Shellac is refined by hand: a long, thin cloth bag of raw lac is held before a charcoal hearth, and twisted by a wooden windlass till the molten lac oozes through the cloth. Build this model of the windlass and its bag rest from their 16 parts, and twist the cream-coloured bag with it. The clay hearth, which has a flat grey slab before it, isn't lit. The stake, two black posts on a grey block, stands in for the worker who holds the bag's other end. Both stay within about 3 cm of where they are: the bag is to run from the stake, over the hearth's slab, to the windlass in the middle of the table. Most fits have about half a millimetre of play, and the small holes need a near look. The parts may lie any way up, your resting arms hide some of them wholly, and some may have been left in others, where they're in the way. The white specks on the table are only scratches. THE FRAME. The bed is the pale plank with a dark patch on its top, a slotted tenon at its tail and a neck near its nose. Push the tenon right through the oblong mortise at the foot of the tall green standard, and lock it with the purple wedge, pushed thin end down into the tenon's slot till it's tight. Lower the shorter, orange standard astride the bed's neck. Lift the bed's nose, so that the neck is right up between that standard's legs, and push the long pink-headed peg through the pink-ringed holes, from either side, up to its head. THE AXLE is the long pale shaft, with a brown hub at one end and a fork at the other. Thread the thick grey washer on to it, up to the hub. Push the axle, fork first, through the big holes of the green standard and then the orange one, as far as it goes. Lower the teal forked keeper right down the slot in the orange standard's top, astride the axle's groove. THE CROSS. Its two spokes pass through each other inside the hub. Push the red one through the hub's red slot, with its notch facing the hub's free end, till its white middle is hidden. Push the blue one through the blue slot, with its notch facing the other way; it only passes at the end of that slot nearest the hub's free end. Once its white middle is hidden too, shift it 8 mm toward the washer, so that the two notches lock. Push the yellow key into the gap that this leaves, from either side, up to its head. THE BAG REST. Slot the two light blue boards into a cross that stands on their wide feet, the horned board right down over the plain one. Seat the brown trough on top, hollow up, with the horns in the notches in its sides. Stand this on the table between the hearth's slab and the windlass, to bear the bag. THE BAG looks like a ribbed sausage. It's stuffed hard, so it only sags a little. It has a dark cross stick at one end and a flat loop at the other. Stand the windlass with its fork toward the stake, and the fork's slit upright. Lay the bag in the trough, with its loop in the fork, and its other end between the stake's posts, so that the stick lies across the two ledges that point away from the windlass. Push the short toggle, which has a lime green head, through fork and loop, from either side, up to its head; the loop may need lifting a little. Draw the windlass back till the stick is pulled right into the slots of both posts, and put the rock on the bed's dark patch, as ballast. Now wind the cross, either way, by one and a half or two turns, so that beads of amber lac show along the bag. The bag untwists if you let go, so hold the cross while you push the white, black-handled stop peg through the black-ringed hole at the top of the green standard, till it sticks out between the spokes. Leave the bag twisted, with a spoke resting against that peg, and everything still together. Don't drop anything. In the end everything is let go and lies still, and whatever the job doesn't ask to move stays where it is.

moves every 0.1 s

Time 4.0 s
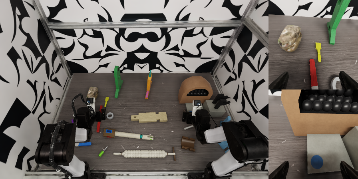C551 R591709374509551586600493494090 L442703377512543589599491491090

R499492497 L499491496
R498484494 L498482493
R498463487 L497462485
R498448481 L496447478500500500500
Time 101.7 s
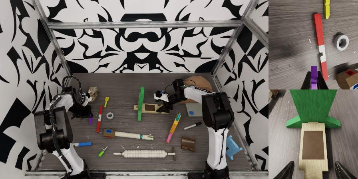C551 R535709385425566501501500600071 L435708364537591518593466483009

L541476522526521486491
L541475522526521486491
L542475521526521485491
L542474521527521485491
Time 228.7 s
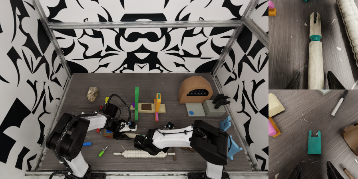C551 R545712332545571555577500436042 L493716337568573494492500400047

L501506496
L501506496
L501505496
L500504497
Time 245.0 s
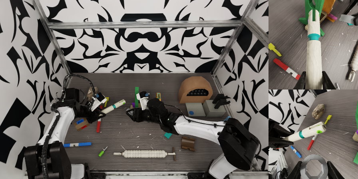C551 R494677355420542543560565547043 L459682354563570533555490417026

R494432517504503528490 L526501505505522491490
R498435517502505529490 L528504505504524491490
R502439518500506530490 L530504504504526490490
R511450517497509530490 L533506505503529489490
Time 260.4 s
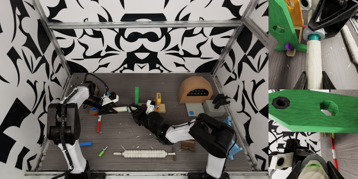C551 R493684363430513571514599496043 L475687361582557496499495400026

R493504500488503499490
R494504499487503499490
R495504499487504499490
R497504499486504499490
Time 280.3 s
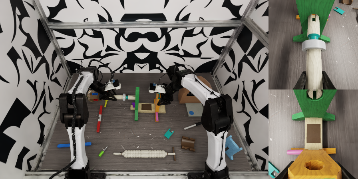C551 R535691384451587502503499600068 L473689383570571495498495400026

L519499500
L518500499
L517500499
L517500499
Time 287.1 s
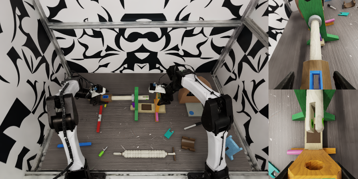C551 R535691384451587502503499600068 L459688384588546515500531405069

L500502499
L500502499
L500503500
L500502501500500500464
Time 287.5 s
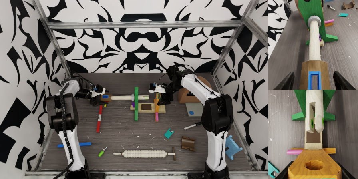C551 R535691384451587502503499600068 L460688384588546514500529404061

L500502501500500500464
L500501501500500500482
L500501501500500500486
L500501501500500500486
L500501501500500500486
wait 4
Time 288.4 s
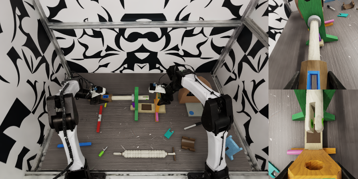C551 R535691384451587502503499600068 L460688384588545514500529404048

L501499500501500501508
L502498500
L502496499500500503500
L502495499500500504500
L502492498501500505500
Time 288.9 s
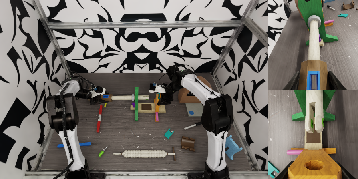C551 R535691384451587502503499600068 L460688384588545514500529404049

L501490498501500506500
L500488498501499508500
L500486498502499509500
L499486498503500509500
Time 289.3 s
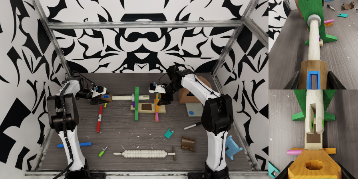C551 R535691384451587502503499600068 L460688384587547513501526403049

L499487498503500507500
L498487499504500506500
L498487498504500506500
L500487499503500505500
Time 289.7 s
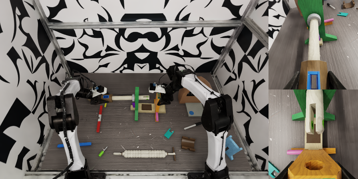C551 R535691384451587502503499600068 L460688384586549513500525403049

L501486499503501505500
L504487499501501504500
L506488499498501503500
L508490498496500503500
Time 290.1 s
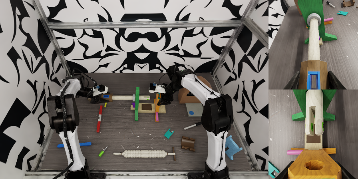C551 R535691384451587502503499600068 L461687384585552512499525403048

L509491498494500502500
L511493498493500501500
L513493498492500500500
L514495499491500499500
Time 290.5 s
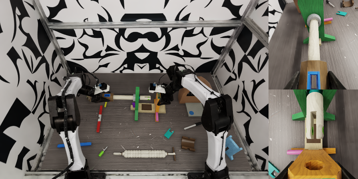C551 R535691384451587502503499600068 L463685384583556510498520402048

L514497499490500498500
L513498499489500497500
L512498498489500497500
L515498498489500497500
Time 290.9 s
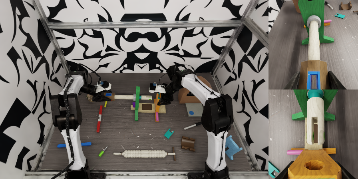C551 R535691384451587502503499600068 L464685384582557506498513401048

L517499497488500497500
L516500496489499497500
L515501496490499496500
L514501495491499496500
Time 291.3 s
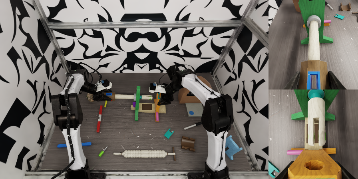C551 R536691384451587502504499600068 L465684385582558504498510401048

L514501496492500496500
L514501496492500496500
L514501496493500496500
L513501496494500496500
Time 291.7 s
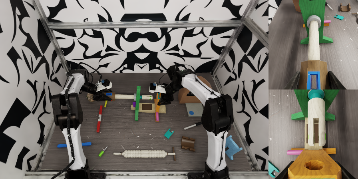C551 R536691384451587502504499600068 L465684385582558503498508400048

R498500499 L513501496494500496500
R498500499 L513501496494500496500
L513501496494500496500
L513501496494500496500
L513501496494500496500
L513501496494500496500
L513501496494500496500
L513501496494500496500
L513501496494500496500
L511501496495500496500
L508501497495499497500
L507501497497499497500
L505502497498500498500
L504502497499500499500
L502502497500500500500
L501502497501500501500
L499502497502500502500
L499501497
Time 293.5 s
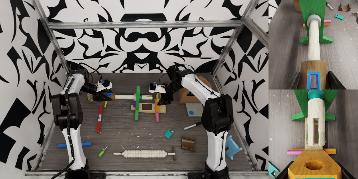C551 R535691384451587502503499600068 L465685384581558504499508400048

L500501497
L500500498
L501499498
L502499498504500501500
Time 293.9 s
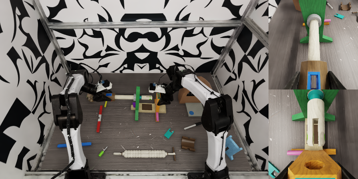C551 R535691384451587502503499600068 L465686384581558504499508400048

L502499498506500501500
L505499498510501500500
L508498499513502500500
L509498500511502500500
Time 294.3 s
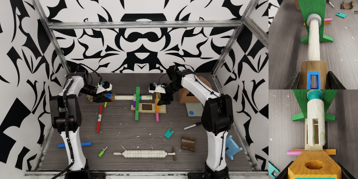C551 R535691384451587502503499600068 L465686383581559508501512401048

L510498502507503500500
L511499503501504500500
L511499503496504500500
L512499503491504499500
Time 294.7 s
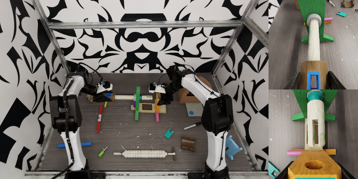C551 R535691384451587502504500600068 L465685384579560507500512401048

L512500501488503498500
L514500499491502498500
L516500497494501497500
L516500497496501497500
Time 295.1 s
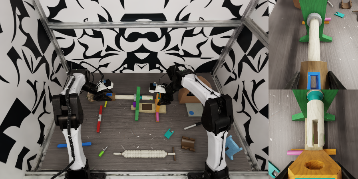C551 R536691384451587502504500600068 L465685384579562503499506400049

L515500497497501497500
L515500497497501496500
L515500497497501496500
L515500497497501496500
L515500497497501496500
L515500497497501496500
L515500497497501496500
L515500497497501496500
L515500497497501496500
L515500497497501496500
L515500497497501496500
L515500497497501496500
L513500498498501497500
L510500498498501497500
L508500499499501498500
L506500499
L503500499500501499500
L501500499501501500500
L498500500502501501500
L496500500503501502500
L496500500503501502500
L497500500502501502500
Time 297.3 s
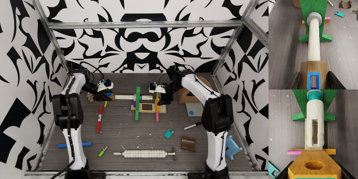C551 R535691384451587502504500600068 L465685384578562503499506400049

L497500500503501501500
L497500500503501501500
L498500500505501501500
L499500500507501501500
L502499500511501501500
L506499500515502501500
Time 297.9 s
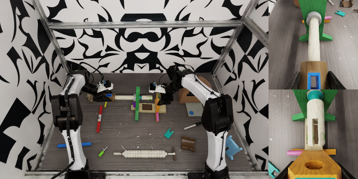C551 R535691384451587502503500600068 L465686383578562505500509400048

L508498502511503501500
L509499504505503501500
L510499504498503500500
L510499504493503500500
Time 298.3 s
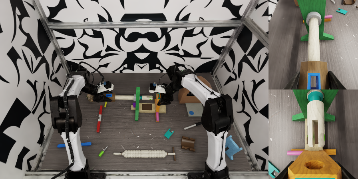C551 R535691384451587502503499600068 L466685383577564507499512401048

L512500504489503499500
L507500502487501500500
L502499499491499500500
L505499499496499499500
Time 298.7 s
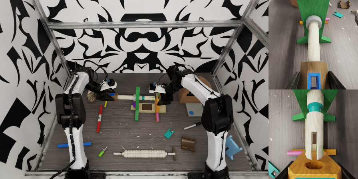C551 R535690384451587502503499600068 L469685384577564499496502400048

L504500500
hold
hold
L498499501
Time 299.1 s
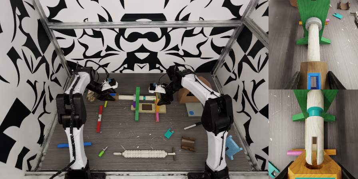C551 R535690384451587502502499600068 L471685384577564498497501400048

L498499501
L498499501
L498499501
L498499501
L498499500
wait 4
R503500501499501501500
R505500502 L501497500500500501500
R505500502500501502500 L501497500
R506500502500501504500 L501496500500500503500
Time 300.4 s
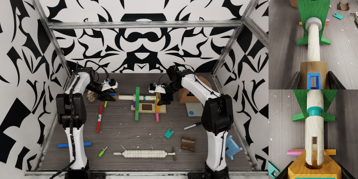C551 R535691384451587502503499600068 L470686384577563498497501400048

R506500502500501503500 L500496500
R505500502 L500496500
R504500502 L500496500
R504500502 L500496500
R504500501 L500496500
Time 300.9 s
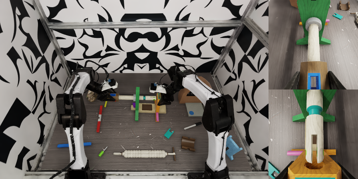C551 R536691384449586502503500600068 L470686384577563498497501400048

R504500501 L500496500
R504500501 L500496500
R503500501 L499496500
R503500501 L499496501
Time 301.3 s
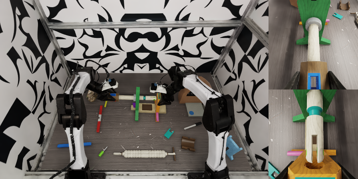C551 R536691384448585502503500600068 L471685384576564498497500400048

R502500501 L499497501
R502500501 L499498500
hold
hold
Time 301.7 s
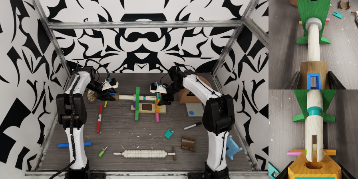C551 R536691384448585502503500600068 L471685384575566498497500400048

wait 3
L500500500
L501500500
L503500500
L505500500
L506500500
L508500500
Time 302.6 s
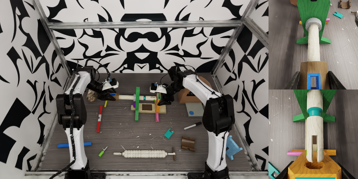C551 R536691384448585502503500600068 L471685384575566498497501400048

L509501500
L511501500
L512501500
L513501500
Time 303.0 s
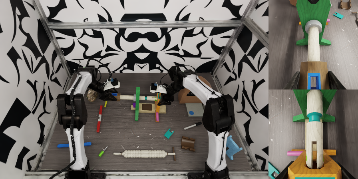C551 R536691384448585502503500600068 L473684384575566498497501400048

L510501501
L511501501
L514501501
L513501501
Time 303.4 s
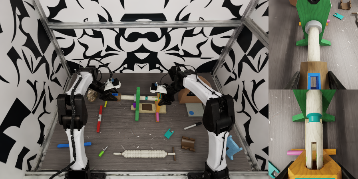C551 R536691384449586502503500600068 L474684383575567498497500400048

L516501501
L518501502
L517501502
L515501502
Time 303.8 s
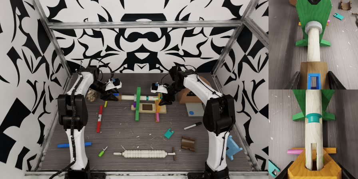C551 R537691384449586502504500600068 L475684383574567498498500400048

R497500500 L514501501
R497500500 L513501501500500497500
R497500500 L513500501500500497500
R497500500 L513500501500501497500
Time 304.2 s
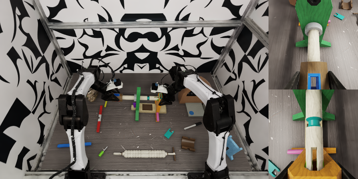C551 R537691384449586502504500600068 L477685383574567499497501400048

R497500500 L509499502500500497500
R498500500 L502499501499500497500
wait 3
L502499501
L505499501
L509499500
L512499501
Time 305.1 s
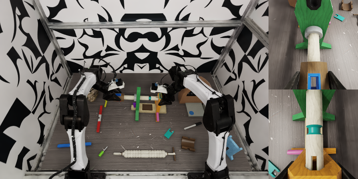C551 R537691384449586502504500600068 L479685383574567498497500400048

L515500501
L518500501
L518500500
L517501500
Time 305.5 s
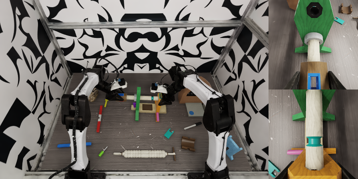C551 R537691384449586502504500600068 L483684383575566497497499400048

L516501500
L516500500
L516500500
L515500500
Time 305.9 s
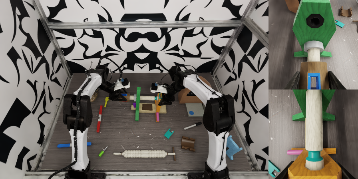C551 R537691384449586502504500600068 L488685383576565497497498400048

L514500500
L512499500
L510499500
L508498500502500500500
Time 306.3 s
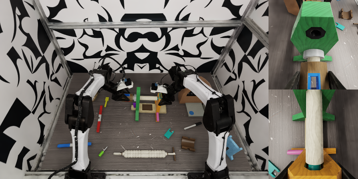C551 R537691384449586502504500600068 L492685383577564496497498400048

L507498499
L507498499
L508497499
L510497499502501500500
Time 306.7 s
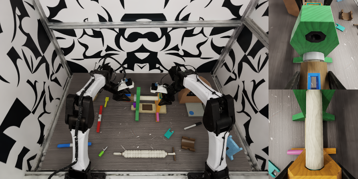C551 R537691384449586502504500600068 L493685383577564497497498400048

L508497499
L505497499
L505497499
L505497499
L505497499
L505497499
L505497499
L504497499
L504497499
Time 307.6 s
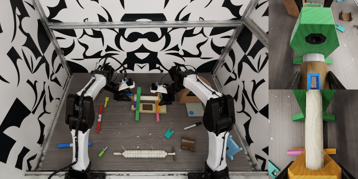C551 R537691384449586502504500600068 L494685383577564497497499400048

L503498499
L501498499
hold
hold
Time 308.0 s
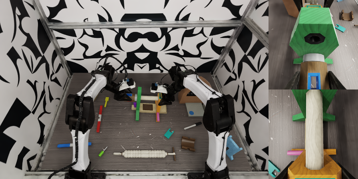C551 R537691384449586502504500600068 L495684383577564497497500400048

hold
hold
R499500501500500501514 L500500499500500500514
R499500501500500501512 L500500499500500500512
R501501500500500500507 L497502500500500501506
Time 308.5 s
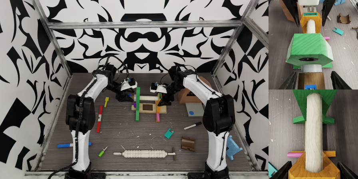C551 R536690384447585502503500600080 L498681381579562496494502400060

R504502500 L489508504499498503500
R505503500 L488511505498497504500
R505503500 L488511505498497504500
R509495499 L483505505498497504500
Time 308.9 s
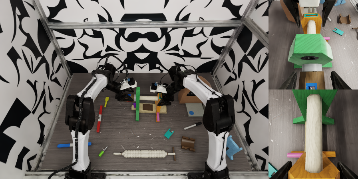C551 R535690384447584502503500600080 L497681382579561497495502400060

R513488499 L478500504498498503500
R519477499 L471490503499499503500
R525465501 L468481503
R520471500 L478487501
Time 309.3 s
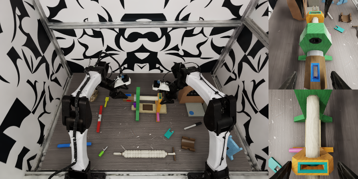C551 R540685385447585502504500600080 L488676384578562501498504400060

R513481497 L489498497497502502500
R505491494 L498508494495502502500
R503492496 L501510496496502502500
R502491498 L502509499497501502500
